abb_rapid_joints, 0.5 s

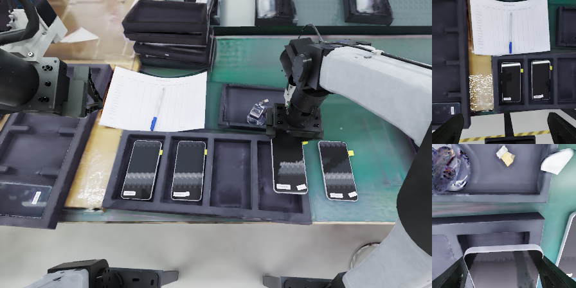R joints 13 109 80 -59 0 16, 346 -153 73, 2 0 -100, -6 -100 0, 76. L joints 8 76 91 -82 6 8, 271 249 288, 40 -4 -92, -3 -100 3, 92. Camera 54 2 572, 47 4 -88, 5 -100 -2
T_ROB_R: MoveAbsJ [12.6,108.8,79.6,-59.5,0.1,15.9], vmax, fine, tool0;
T_ROB_R: g_MoveTo 76.5;
T_ROB_L: MoveAbsJ [7.8,75.8,90.9,-82.0,5.6,8.1], vmax, fine, tool0;
T_ROB_L: g_MoveTo 92.2;

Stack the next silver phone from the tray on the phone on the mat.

T_ROB_R: MoveAbsJ [-7.1,109.6,79.1,-58.8,-0.1,-6.3], vmax, fine, tool0;
T_ROB_R: g_MoveTo 55.4;
T_ROB_L: MoveAbsJ [-9.9,81.1,73.0,-70.9,1.3,-9.9], vmax, fine, tool0;
